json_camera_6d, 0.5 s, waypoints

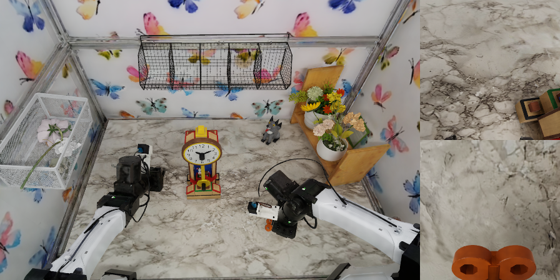R 218 278 794, -7 60 80, 35 -74 58, 7. L -179 103 840, 23 -25 94, 97 1 -24, 40. Camera 867, 0 -65 -76
{"right": {"position": [0.218, 0.278, 0.794], "rotation": [-0.935, -0.316, 0.159, 0.348, -0.737, 0.580], "gripper": 0.007}, "left": {"position": [-0.179, 0.103, 0.840], "rotation": [-0.054, -0.969, -0.241, 0.971, 0.006, -0.241], "gripper": 0.040}}

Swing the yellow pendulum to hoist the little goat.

{"right": {"position": [0.155, 0.158, 0.808], "rotation": [-0.619, -0.777, -0.115, 0.603, -0.564, 0.564], "gripper": 0.000}, "left": {"position": [-0.166, 0.197, 0.869], "rotation": [-0.003, -0.956, -0.292, 0.970, -0.074, 0.233], "gripper": 0.040}}
